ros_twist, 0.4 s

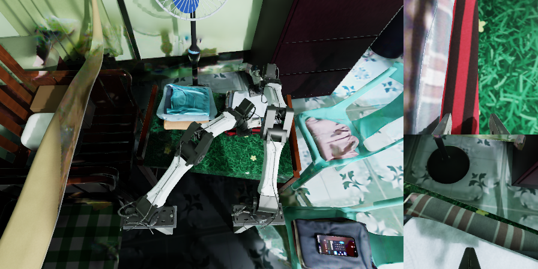R 632 -278 115, 58 17 -80, 26 -97 -2, 0. L 408 -241 67, 15 -52 -84, -99 -2 -16, 39. Camera -139 17 1029, 48 -2 -88, -3 -100 0

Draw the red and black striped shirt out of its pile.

right_twist: {linear: {x: 0.000, y: 0.007, z: -0.020}, angular: {x: 0.00, y: 0.00, z: 0.00}}
right_gripper: {position: 0.000}
left_twist: {linear: {x: 0.000, y: -0.012, z: -0.021}, angular: {x: 0.00, y: 0.00, z: 0.00}}
left_gripper: {position: 0.038}
